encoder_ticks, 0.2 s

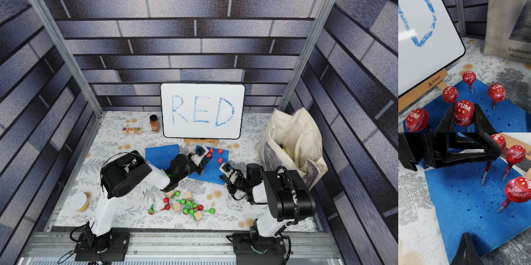R joints 2 90 12 37 -41 -33, 275 -182 31, 53 68 -51, 80 -60 4, 0. L joints -50 125 55 59 0 7, 358 -116 86, 64 -75 -19, -77 -63 -12, 24. Camera -142 -76 873, 64 0 -77, 0 -100 0
2076,3070,2180,2471,1582,1678,0,1482,3474,2676,2725,2047,2127,24

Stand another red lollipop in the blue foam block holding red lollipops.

2075,3075,2180,2432,1588,1679,0,1481,3501,2673,2744,2039,2114,0
